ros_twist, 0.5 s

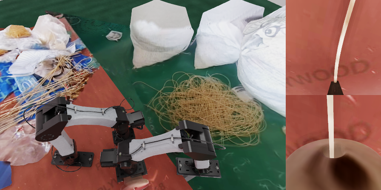R -64 4 52, -20 -7 -98, 31 -95 1, 81. L 84 56 38, -14 -3 -99, 32 -95 -1, 2. Camera -185 -45 869, 57 3 -82, 6 -100 1

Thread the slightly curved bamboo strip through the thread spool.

right_twist: {linear: {x: 0.001, y: 0.001, z: 0.000}, angular: {x: 0.00, y: 0.00, z: 0.00}}
right_gripper: {position: 0.077}
left_twist: {linear: {x: 0.000, y: -0.002, z: 0.000}, angular: {x: 0.00, y: -0.01, z: 0.01}}
left_gripper: {position: 0.000}
